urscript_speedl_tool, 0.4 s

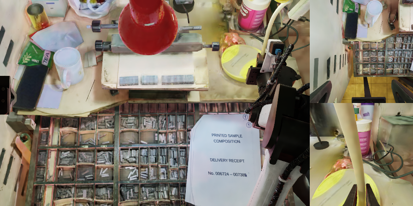R 321 739 580, 7 17 98, 100 -1 -7, 14. L -324 514 304, -1 89 45, 100 0 1, 94. Camera 824, 0 87 49, 100 0 0

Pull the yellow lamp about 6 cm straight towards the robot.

speedl(in_tool([-0.015, -0.003, -0.075, 0.00, -0.01, 0.00]), a=5) # right
rq_move(255) # right
speedl(in_tool([0.000, 0.000, 0.000, 0.00, 0.00, 0.00]), a=5) # left
rq_move(0) # left
